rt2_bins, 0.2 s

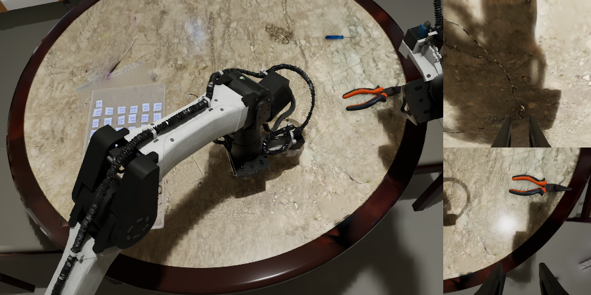R 420 -287 168, 39 14 -91, 34 -94 0, 40. L 364 10 23, -3 1 -100, -95 -31 3, 19. Camera 10 -17 727, 50 10 -86, 5 -99 -9

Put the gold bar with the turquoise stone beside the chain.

0 128 128 128 128 128 128 146 128 129 133 128 128 129 207
